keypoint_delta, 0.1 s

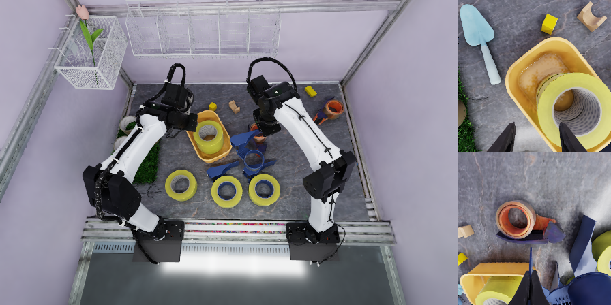R 115 672 370, 2 99 16, 35 14 -93, 3. L -179 688 410, 11 90 41, 98 -3 -19, 46. Camera 851, -3 93 38, 100 3 0

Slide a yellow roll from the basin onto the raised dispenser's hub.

R500500500501500496498499504 L511511504494509487484505486
